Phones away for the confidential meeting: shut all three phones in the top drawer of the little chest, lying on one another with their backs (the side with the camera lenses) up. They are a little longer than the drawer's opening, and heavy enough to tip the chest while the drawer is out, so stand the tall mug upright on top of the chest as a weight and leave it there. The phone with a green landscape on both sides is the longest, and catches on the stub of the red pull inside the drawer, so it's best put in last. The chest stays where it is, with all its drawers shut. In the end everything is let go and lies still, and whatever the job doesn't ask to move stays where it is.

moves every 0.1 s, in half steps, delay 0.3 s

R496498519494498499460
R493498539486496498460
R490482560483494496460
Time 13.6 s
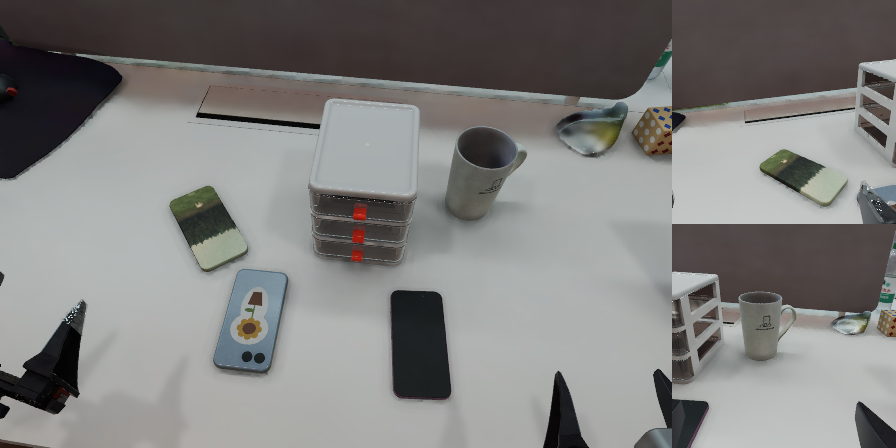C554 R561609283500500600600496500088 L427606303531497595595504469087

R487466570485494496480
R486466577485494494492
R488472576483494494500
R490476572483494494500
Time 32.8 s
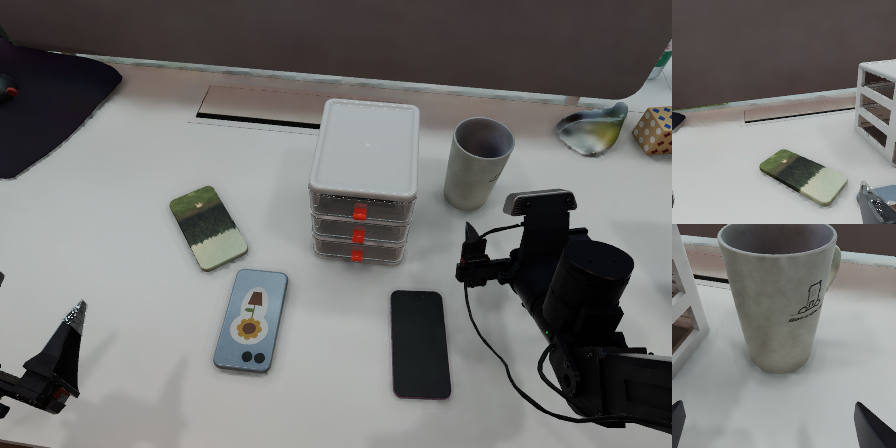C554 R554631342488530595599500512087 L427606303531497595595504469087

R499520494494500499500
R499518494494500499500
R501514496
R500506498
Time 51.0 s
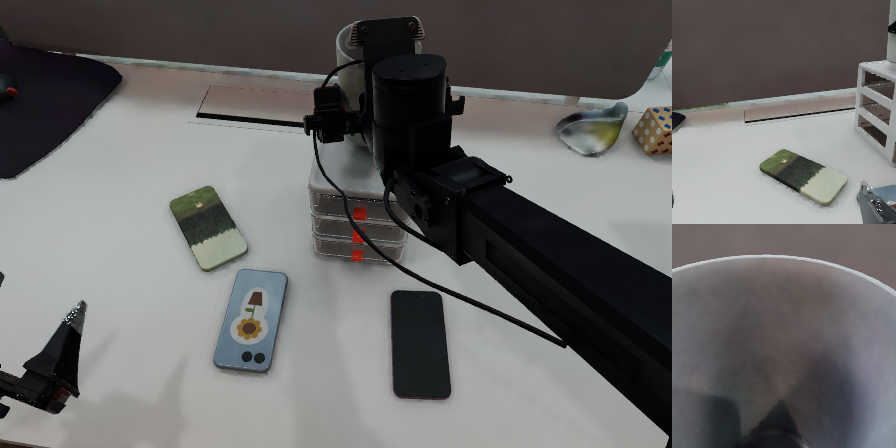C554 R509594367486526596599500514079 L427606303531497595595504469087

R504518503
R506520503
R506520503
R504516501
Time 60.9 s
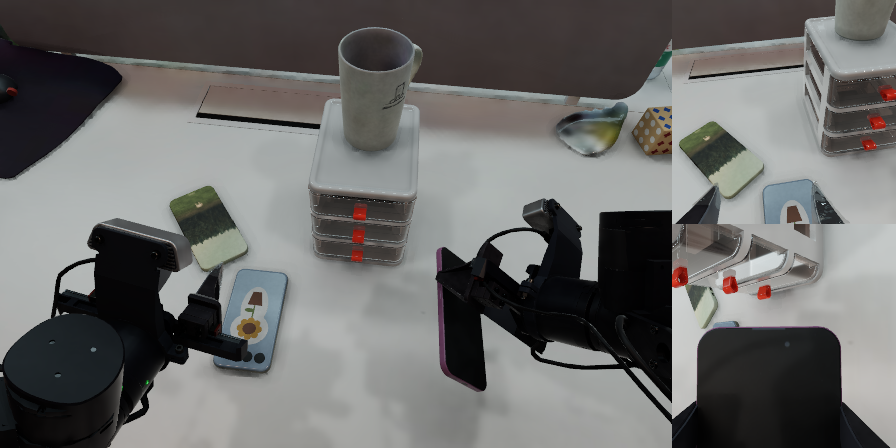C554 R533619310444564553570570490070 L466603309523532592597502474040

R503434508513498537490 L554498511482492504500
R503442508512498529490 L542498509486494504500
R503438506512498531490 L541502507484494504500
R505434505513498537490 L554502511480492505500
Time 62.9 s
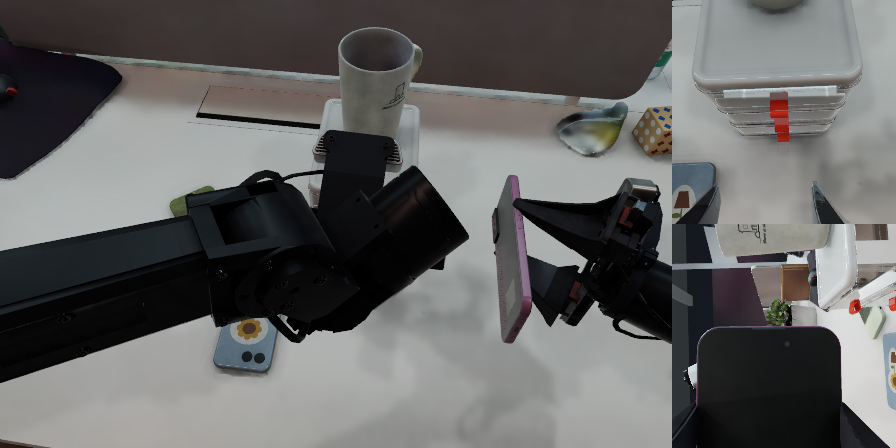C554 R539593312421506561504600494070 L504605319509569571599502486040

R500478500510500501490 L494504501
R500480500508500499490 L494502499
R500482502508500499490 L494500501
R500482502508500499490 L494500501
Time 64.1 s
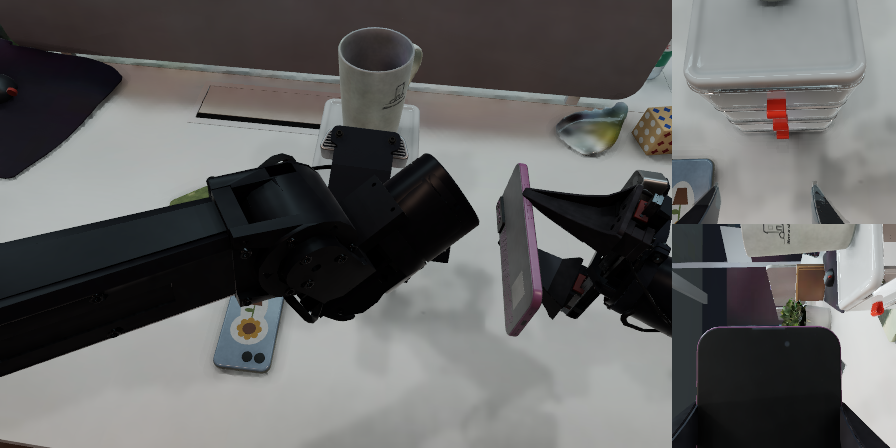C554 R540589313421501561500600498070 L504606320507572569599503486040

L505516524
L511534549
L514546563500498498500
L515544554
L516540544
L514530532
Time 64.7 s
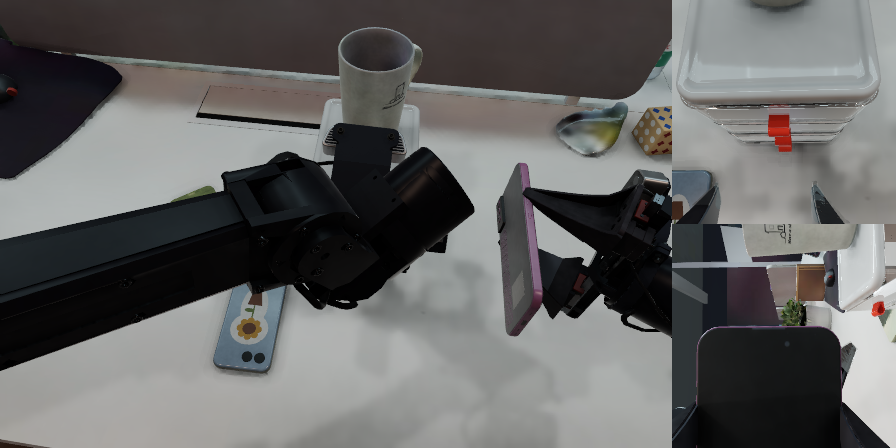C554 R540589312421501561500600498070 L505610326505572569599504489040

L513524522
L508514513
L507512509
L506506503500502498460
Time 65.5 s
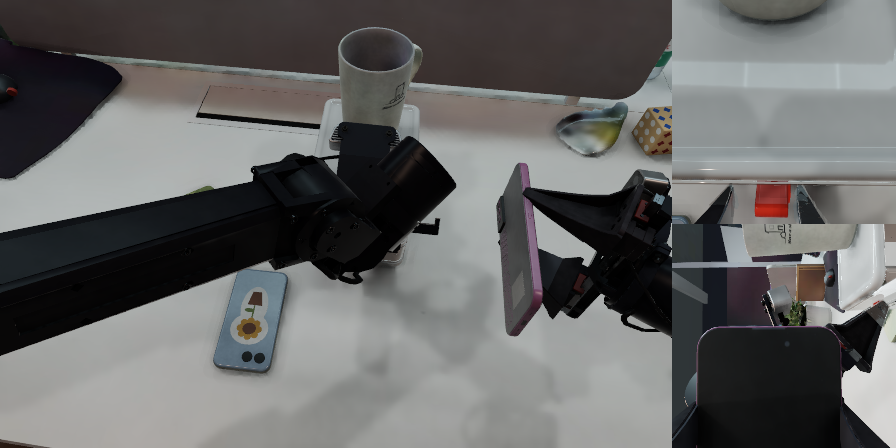C554 R540589312421501561500600498070 L506619336506572569599503489020

L502502498500502500486
L500502488
L499502474
L495504446
L492502424
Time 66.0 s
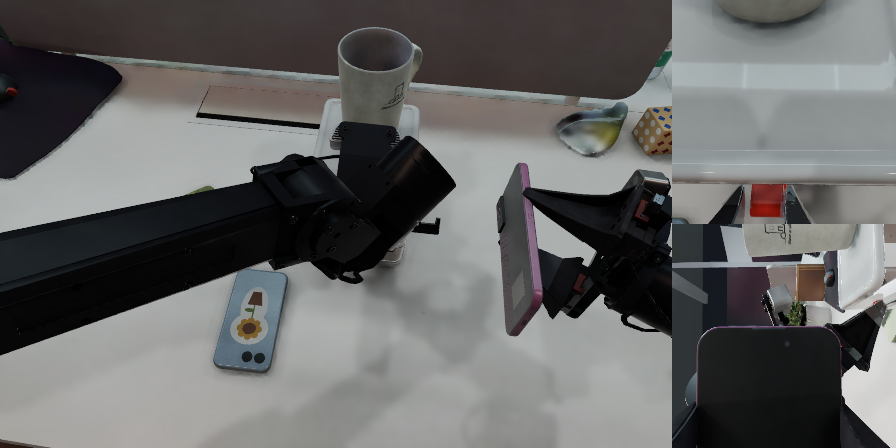C554 R540589312421501561500600498070 L506619336506572569599502489015

L494502440
L494502440
L491502431
L490502425
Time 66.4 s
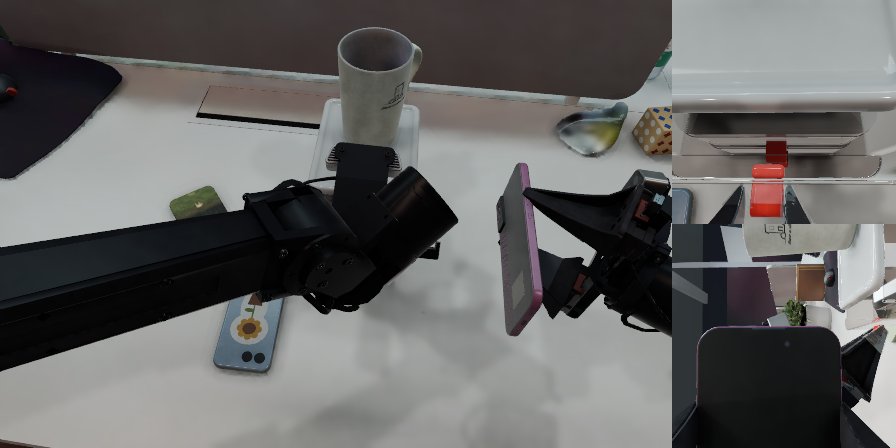C554 R540589312421501561500600498070 L505619328506571570599503489015

L490500425
L489500421
L491500437
L493500446
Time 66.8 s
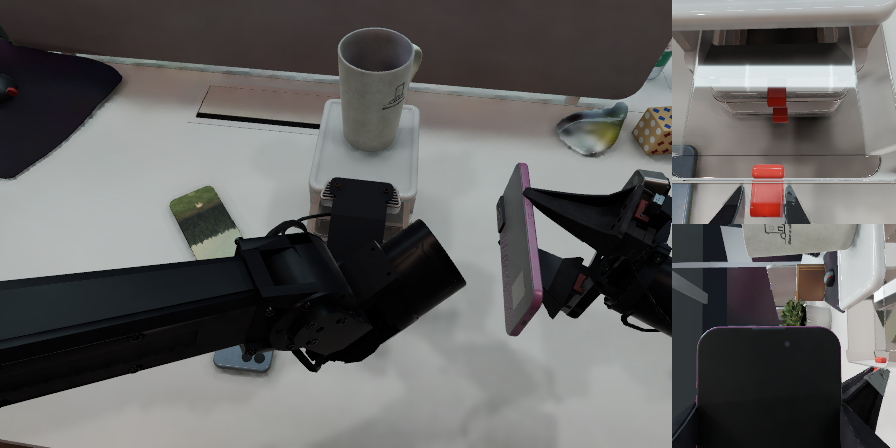C554 R540589312421501561500600498070 L504619316506571570599502489015

L491500449
L492498459
L494498473
L496498486498500500517
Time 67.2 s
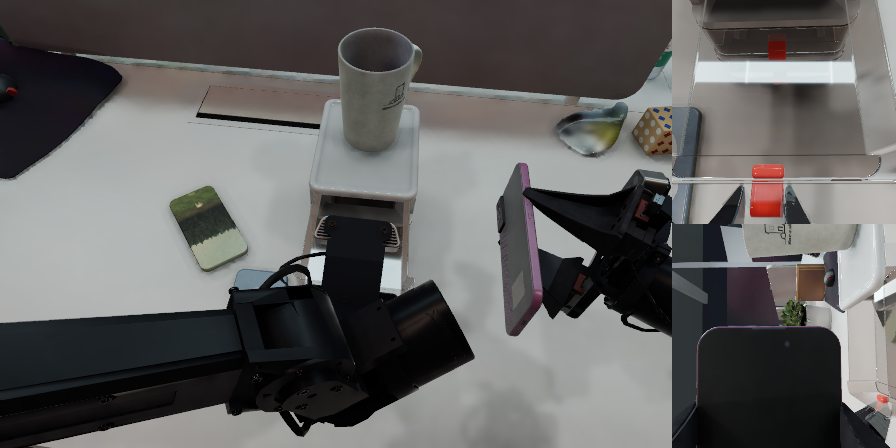C554 R540589312421501561500600498070 L503619305506571570599502489015

L495498491498500500517
L495498495498500500514
L497498496
L497496496
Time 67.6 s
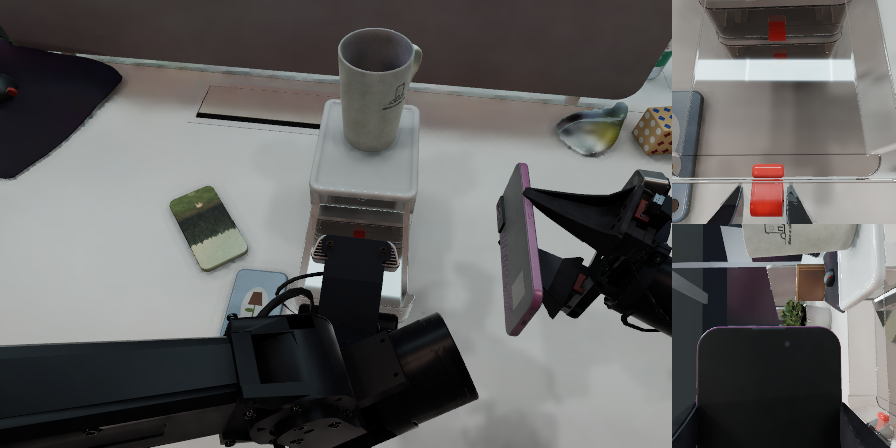C554 R540589312421501561500600498070 L503619301506571570599503489023

L497496496
L499498496
L497480480
L495464464
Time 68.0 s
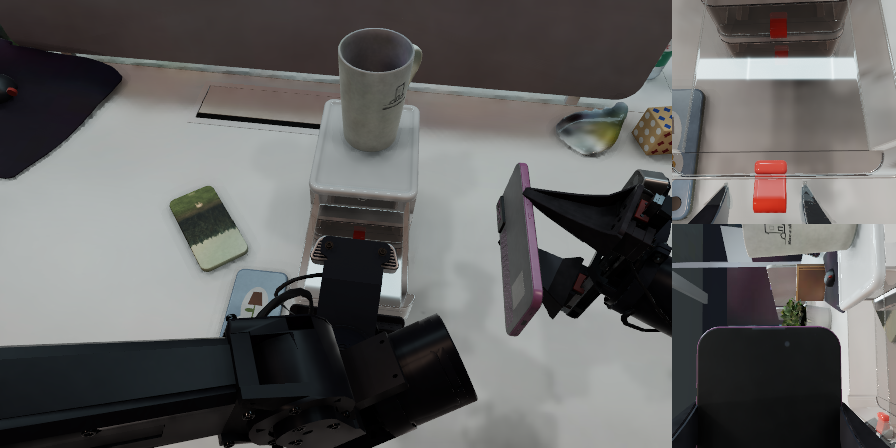C554 R540589312421501561500600498070 L502619301506572569599503488030

L495462466498502484500
L493470481494502469500
L497476490490502457540
L501476492490504453540
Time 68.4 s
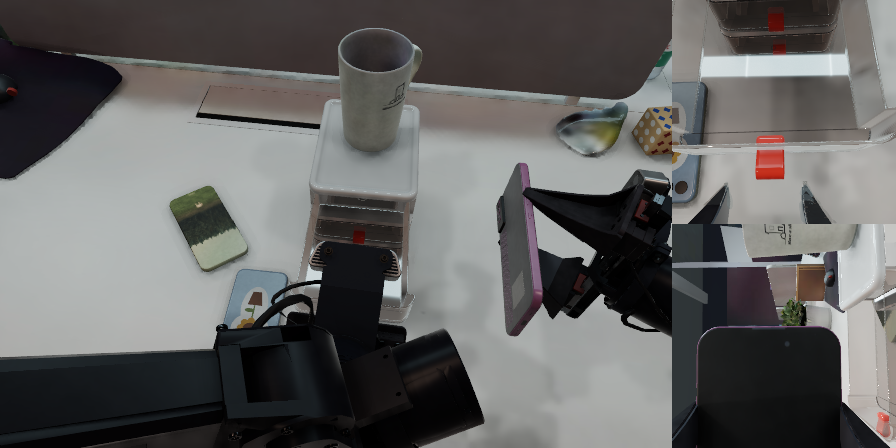C554 R540589312421501561500600498070 L502615296508572568599502487030

L501476492490504453540
L501474492490506455524
L499472492490506455512
L499470492488506453500
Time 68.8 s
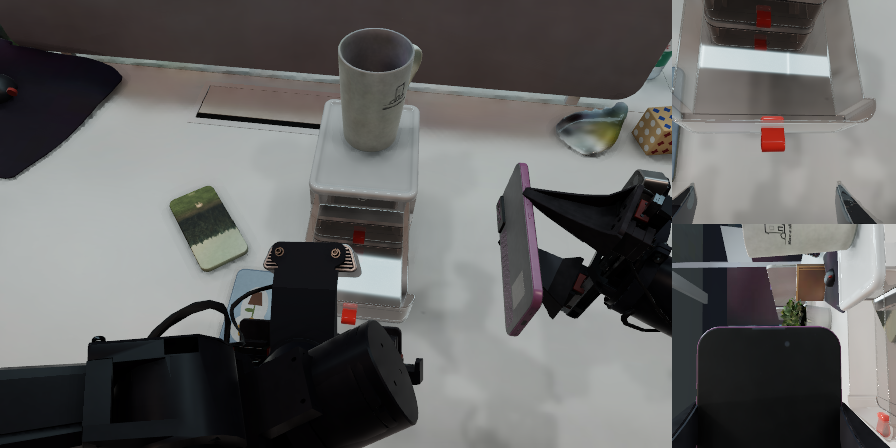C554 R540589312421501561500600498070 L500611293527572564596477485070

L497468492488506453500
L497468492490506453500
L499468494490506453500
L499466494490506453500
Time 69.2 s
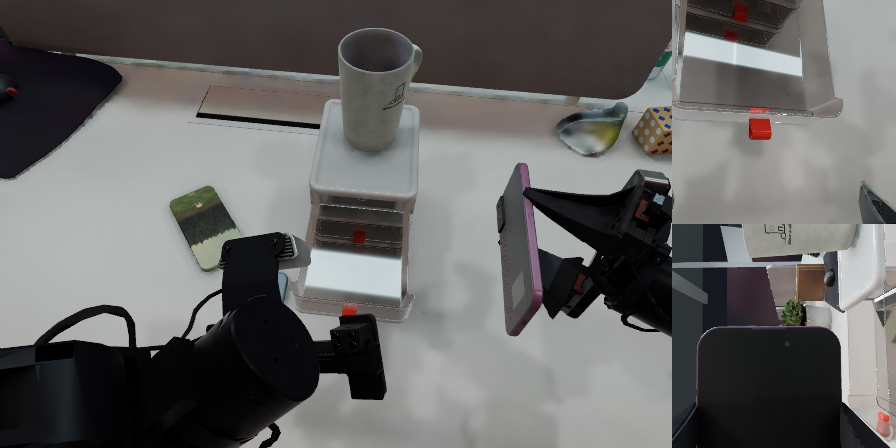C554 R540589312421501561500600498070 L498606291548567558586451485087

L499464494490506453500
L499464494490506453500
R475500493 L501466496490506453500
R451500484 L502466498489508451500
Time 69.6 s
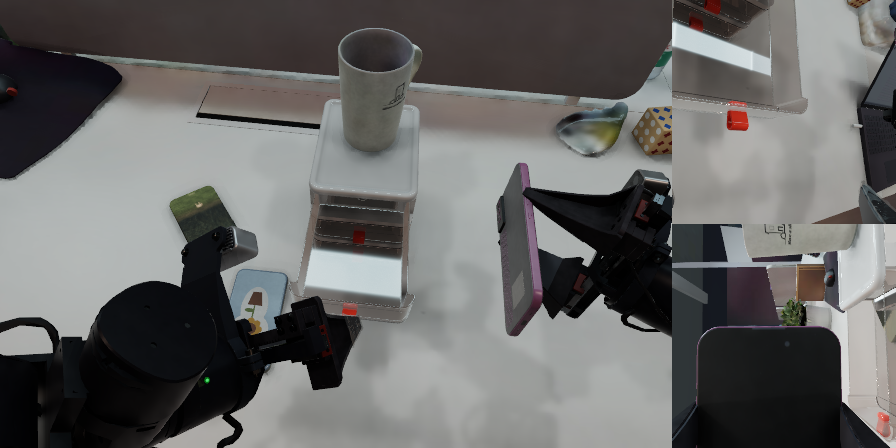C554 R540589312421501561500600498070 L496602290566555552569428488087

R437504478 L504464497489508451500
R439508480 L504464497489508451500
R445510483 L506466499492508455500
R454510488 L508470499493506461500
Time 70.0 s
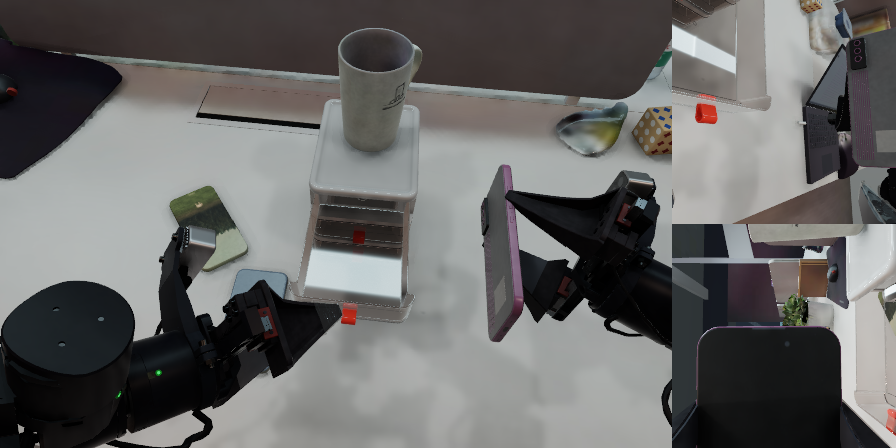C554 R533588310420500560500600500070 L494597289580538547547412493087

R464508491 L508472499493506467500
R481508496 L506478499497504478500
R483508496 L506484501498504482500
R483508496 L508488501498504482500
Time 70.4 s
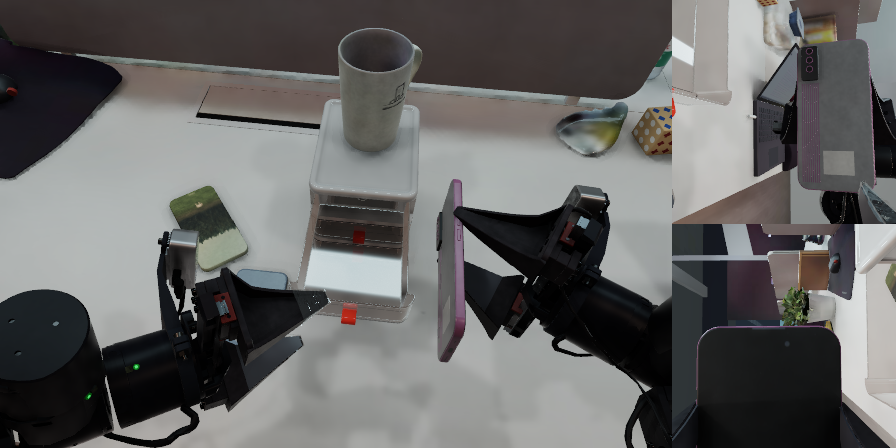C554 R523588306420500560500600499070 L495594289588521542524403498087

R481506494 L508490501498504482500
R485506496 L506488501500502484500
R486508498 L506486501500502486500
R485508496 L506488501500502486500
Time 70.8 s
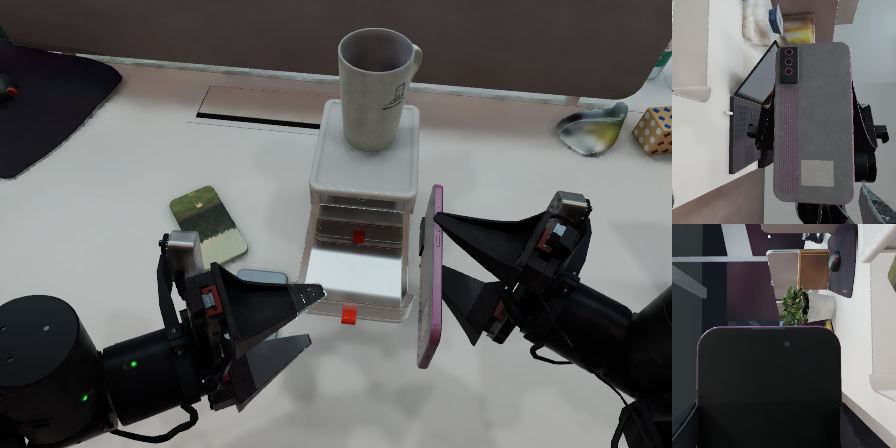C554 R519588305420500560500600499070 L495592289590513541514401501087

R485506496 L506488501498504486500
R490506497 L504490501498504488500
R496506501 L502490500501502492500
R500508502 L502492500
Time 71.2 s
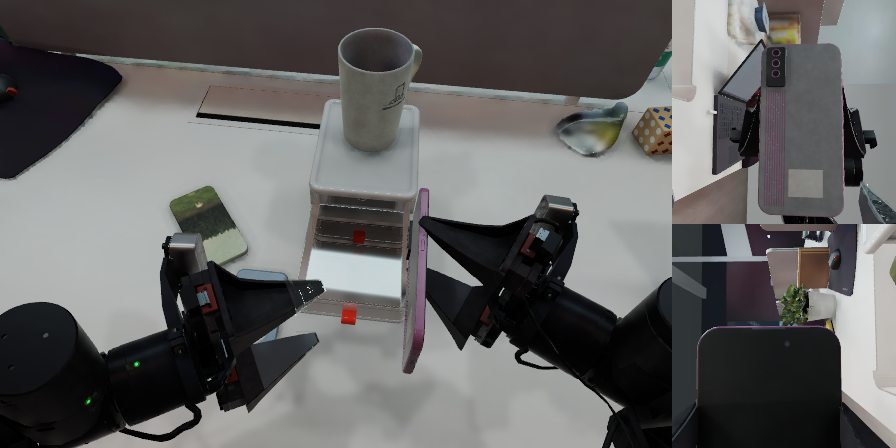C554 R516589304420500560500600499070 L496591289591507541507400502087

R500508500 L502494500
R500506500 L502494500
R500506500 L502496500
hold
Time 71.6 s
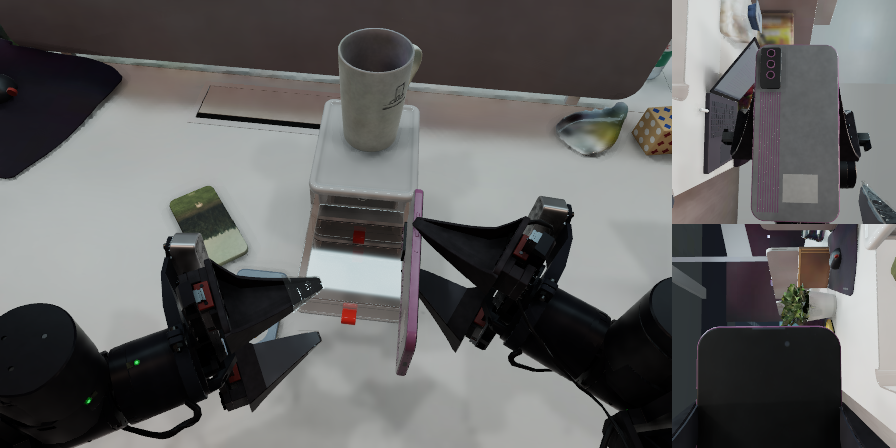C554 R515589304420500560500600499070 L496591289592504540504400502087

hold
hold
hold
hold
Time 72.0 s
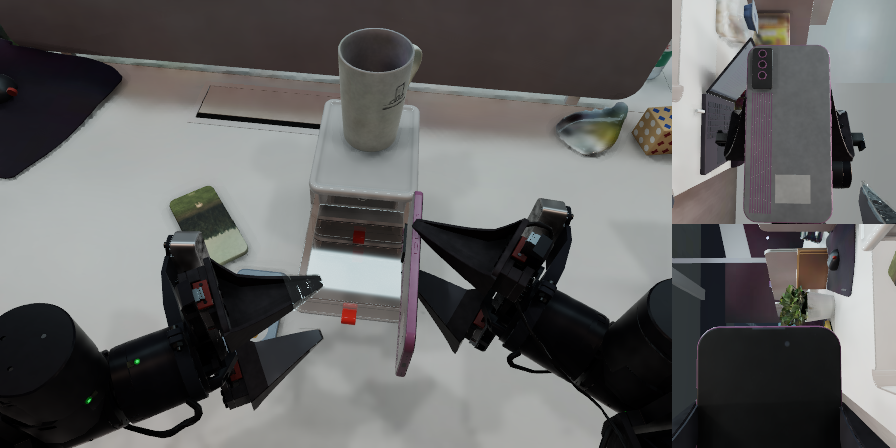C554 R515589304420501561500600499070 L496590289592503540503400502087

L529492506500502500500
L556484515502504500500
L567476517
L559480520504500499500
L554488523
L541494523
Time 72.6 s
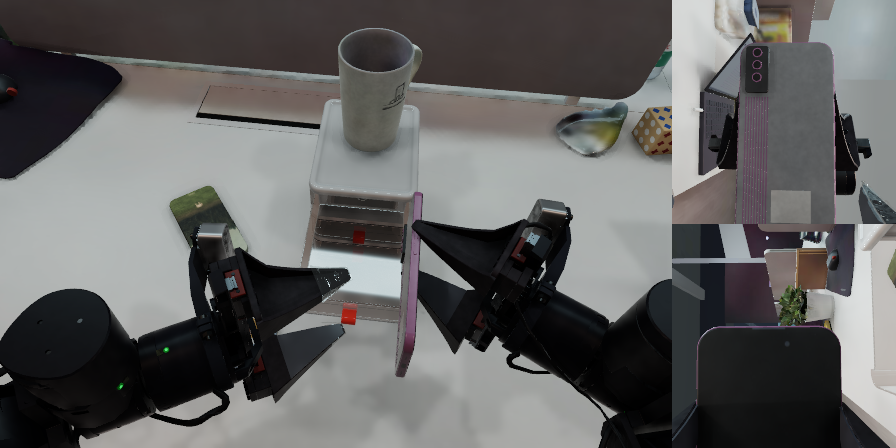C554 R515589304421501561500600498070 L503589291592504538503400502087

L530494516
L518492512
L511492509
L505494507502498500463
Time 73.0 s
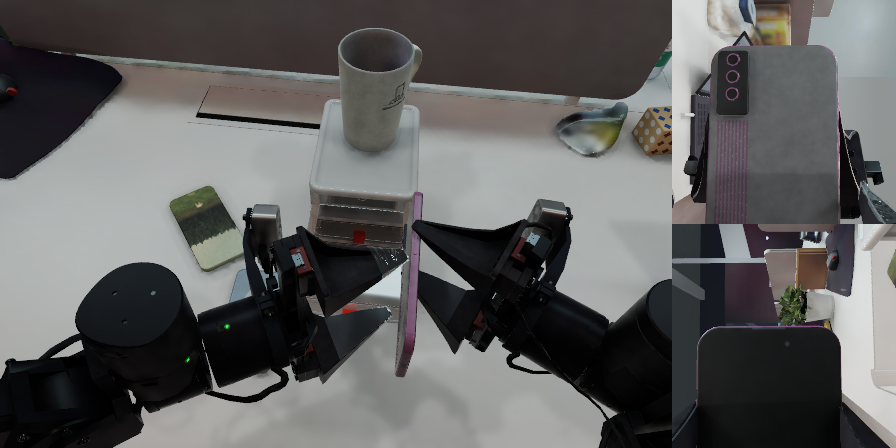C554 R515589304421501561500600498070 L513589294593504537504400502087

L503494506502498500463
L501494504502498500476
L501494504502498500482
L501496504502498500482
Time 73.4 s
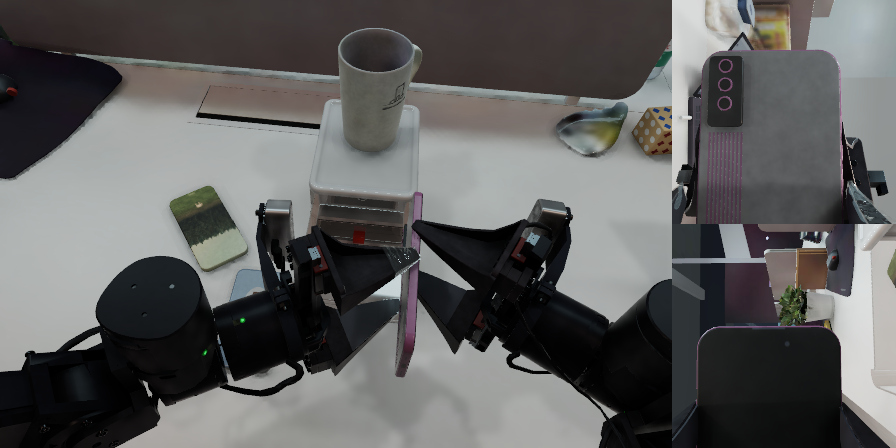C554 R515589304421501561500600498070 L515588295593504537504400502072

L501496504502498500482
R500500500500500500519 L501496504
R500500500500500500519 L500496502
R498500500500498500515 L500496502
L500488500
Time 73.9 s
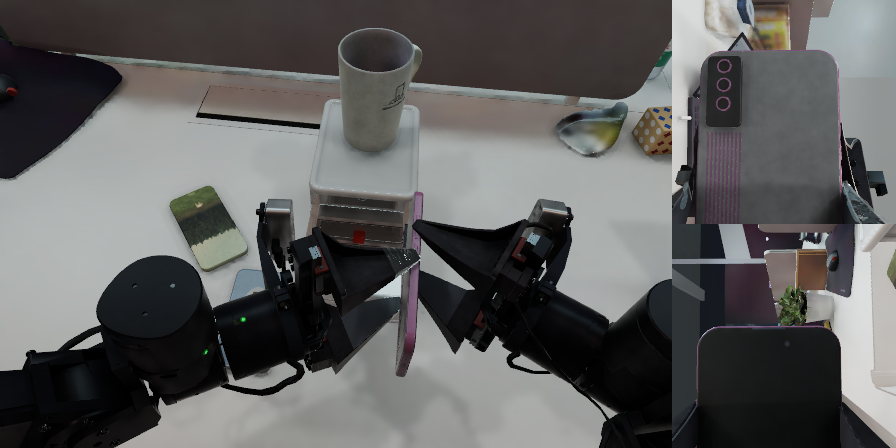C554 R515589304421501561500600499071 L515588295593504537504400501070

L500488498
L500490498
L500490500
R507506495 L498492500
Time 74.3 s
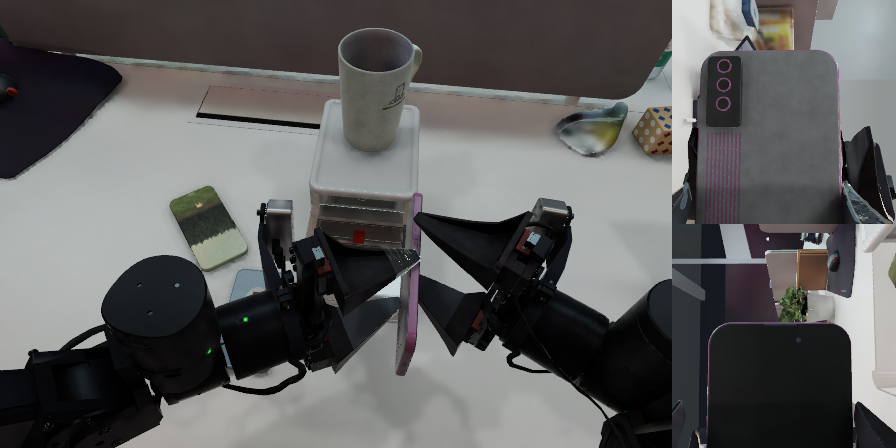C554 R515589304421501561500600499087 L515589296592505538505400501070

R515510490 L498496500
R533508475
R546504466
R531502474 L487498526500500516490
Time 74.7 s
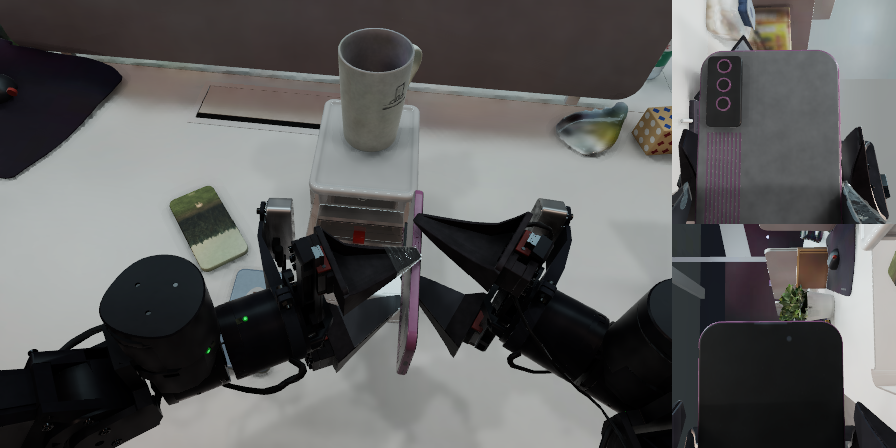C554 R516590304420501560500600499087 L515588296592504538504400501070

R511508488 L475498552498498533490
R499510496 L469500567498496545490
R500508498 L470510559497498551490
R502508500 L474520546497504553490
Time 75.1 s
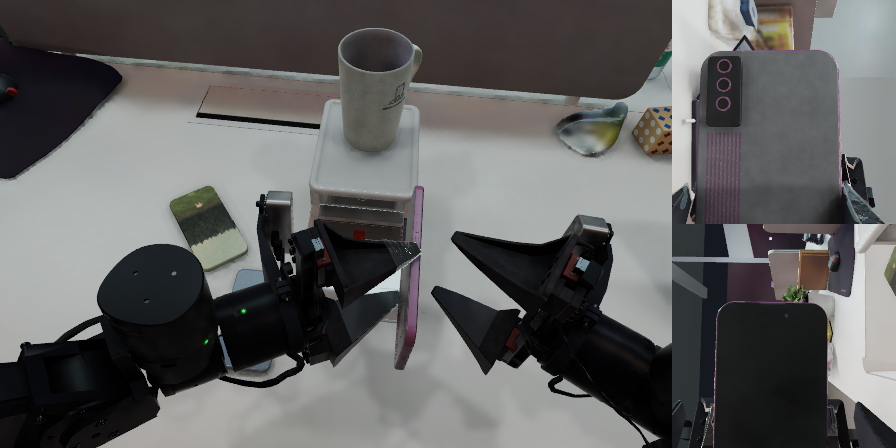C554 R522589299421500561500600501087 L514587299592508538508400500070

R502506500 L477524541497504553490
R502512488497502490500 L480530535495504553490
R505518475497502480500 L482530529495504553490
R498528468500504470500 L481532523495504551490
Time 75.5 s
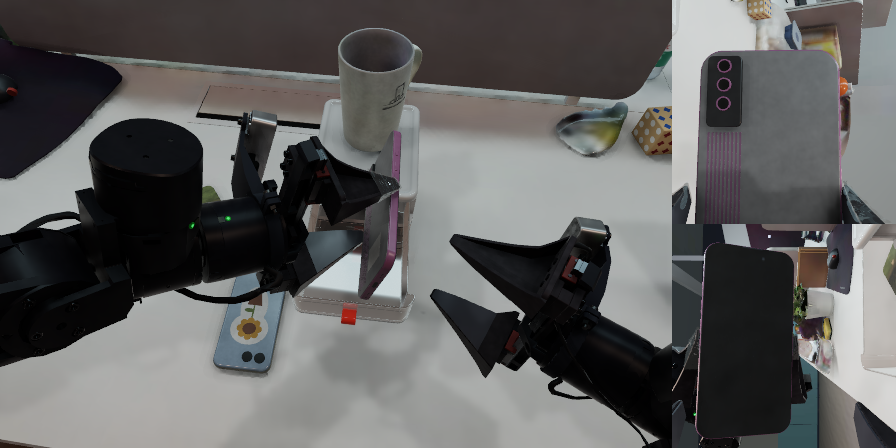C554 R522590299420500560500600500087 L509583311586531541534406500070

R488534469500504468500 L481534521497504553490
R476540471499504466500 L484538514497504553490
R468542472499504466500 L485540508497504553490
R458546471501504466500 L484544502497504553490
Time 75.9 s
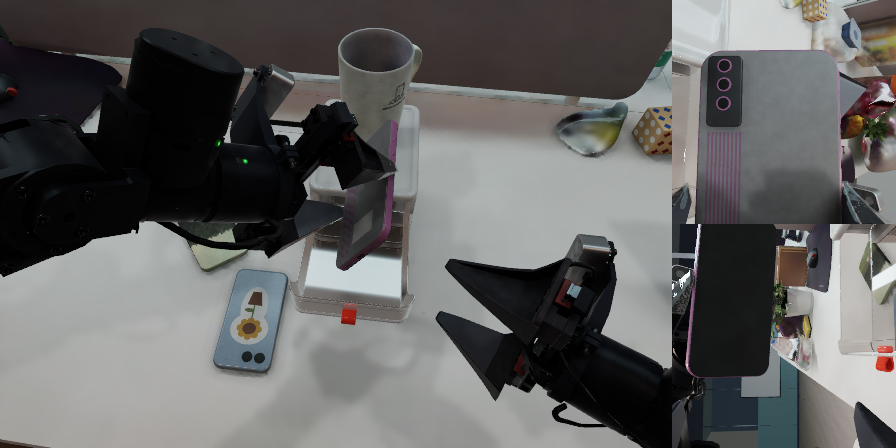C554 R521593294421510561512599498087 L506585317575554538559419499070

R452546472501506466500 L487544496497506553490
R450548474501506466500 L489546491497504553490
R453550478500508468500 L487548490497504551490
R472536490501506478500 L485538490497502537490
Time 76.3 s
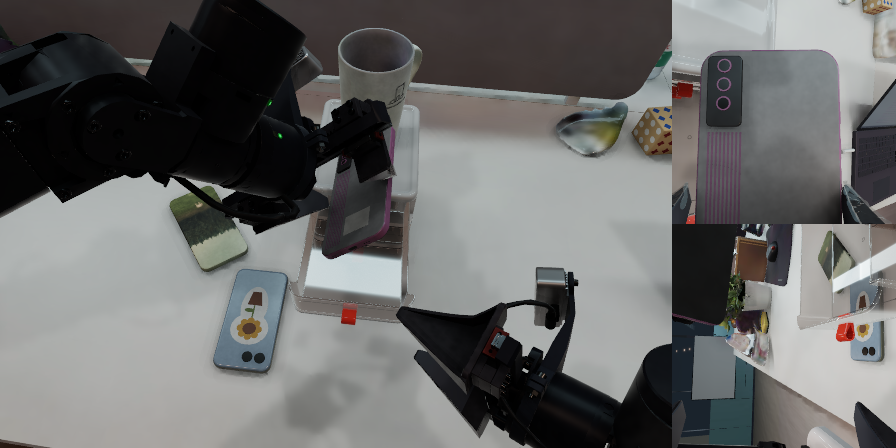C554 R514600287425526561532595498087 L505588320557573537580440497070

R470534490501506478500 L485538490499502536490
R459538483502506473500 L488538489500502542490
R466528486501504480500 L488536489499504536490
R475522491504508481500 L482542486497504537490
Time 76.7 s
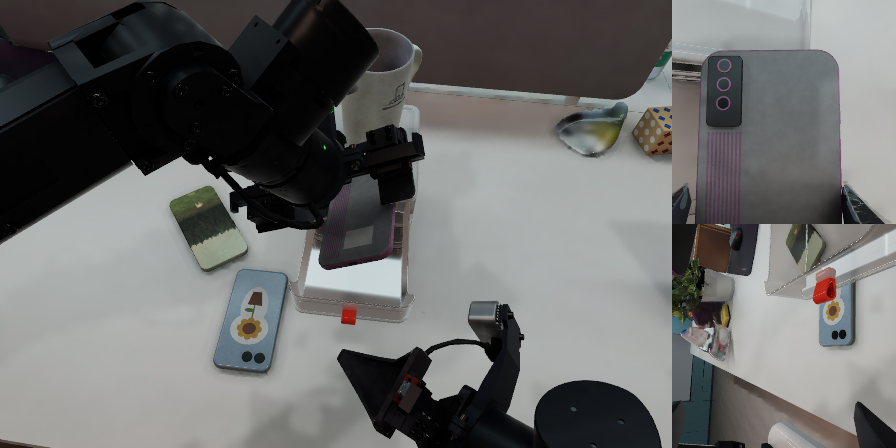C554 R505608283431539562547588497087 L505593319540584536591460494070

R472520490502506484500 L482536488499502536490
R470522488502506482500 L483534492501500536490
R481514496502506488500 L484532486498502529490
R487510496503506490500 L481526491499500524490
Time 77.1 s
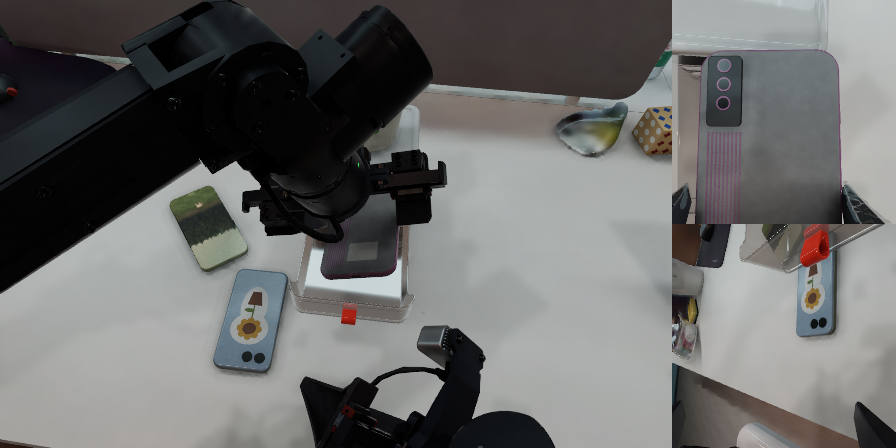C554 R498614279438548562559581497087 L506597318526590536597476491070

R487510496501504490500 L481520494501500524490
R487508496501504492500 L481522494501500524490
R492508497501504492500 L481524491499500522490
R492506497501504492500 L479520493499500520490
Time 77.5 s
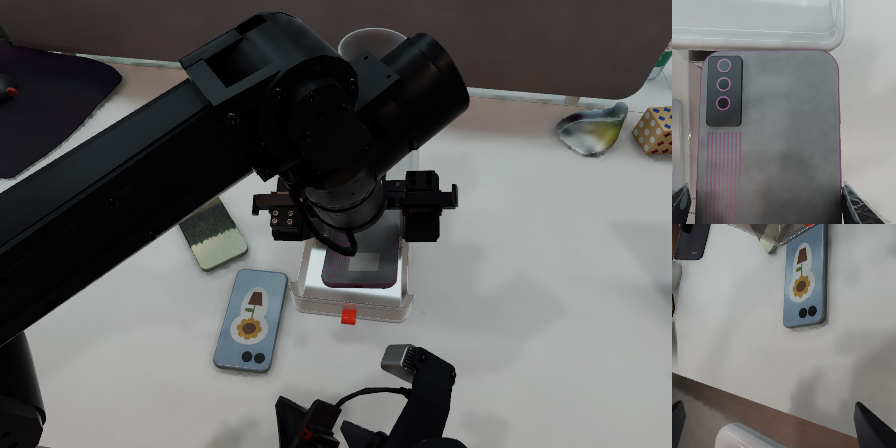C554 R493618276443553563566575496087 L507601317516592537599487489070

R492506497501504492500 L481516494499500520490
R492508497501504492500 L481518494499500520490
R494506499501504494500 L479520493499500520490
L477516495498498516490
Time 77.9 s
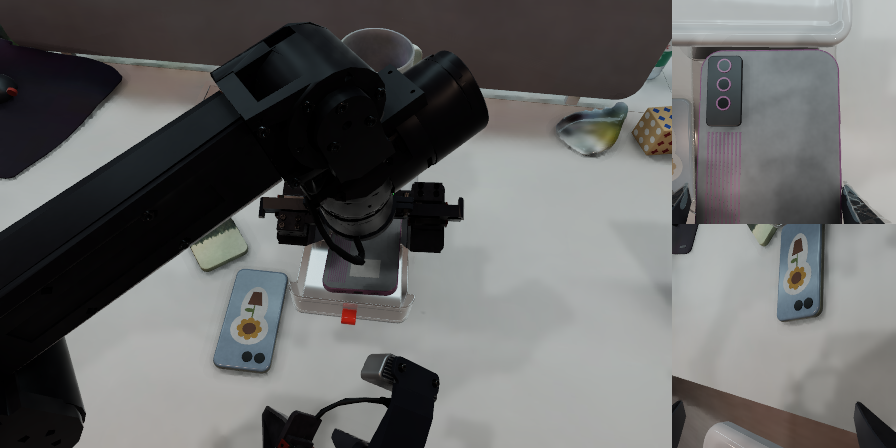C554 R491620275446556563569572496087 L507602317511592537599493488070

R501498504 L479510497500498514490
R503498504 L479510497500498512490
R503498504 L480510499500498512490
R503498504 L482508498500498512490
